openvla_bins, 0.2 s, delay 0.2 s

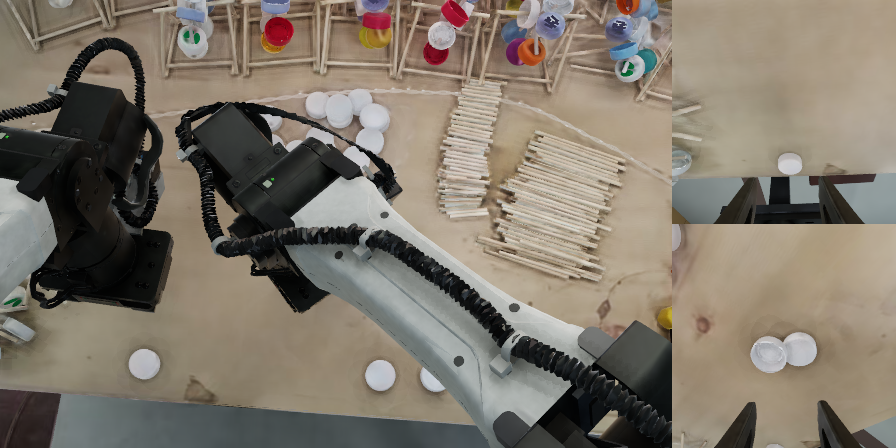R -42 41 652, -7 23 97, 61 78 -14, 43. L -201 65 630, -2 40 92, 99 13 -4, 43. Camera 699, 0 -31 -95

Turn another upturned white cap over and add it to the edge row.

128 128 133 126 130 128 117 128 128 128 128 128 128 116
